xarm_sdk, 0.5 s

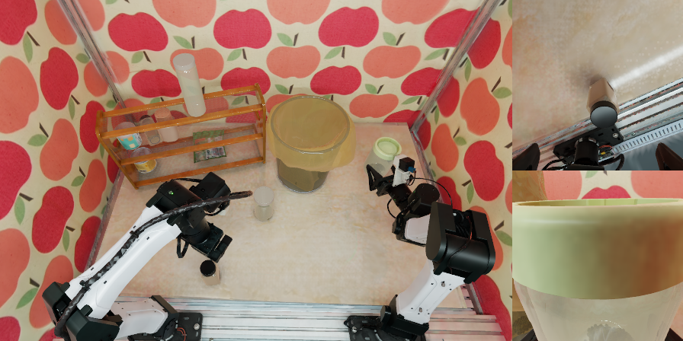R 453 -339 150, 94 33 -2, 33 -95 -3, 77. L 167 182 203, 4 -2 -100, -50 -87 0, 95. Camera -97 33 919, 57 3 -82, 2 -100 -2
right.set_servo_cartesian([453.1, -339.5, 150.4, -127.9, -88.1, -33.0])
right.set_gripper_position(685)
left.set_servo_cartesian([166.6, 182.1, 202.5, 179.8, -2.5, -30.0])
left.set_gripper_position(840)

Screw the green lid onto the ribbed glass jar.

right.set_servo_cartesian([517.9, -351.1, 122.4, 65.9, -85.1, 144.5])
right.set_gripper_position(536)
left.set_servo_cartesian([166.5, 182.2, 202.5, 179.8, -2.4, -30.0])
left.set_gripper_position(850)
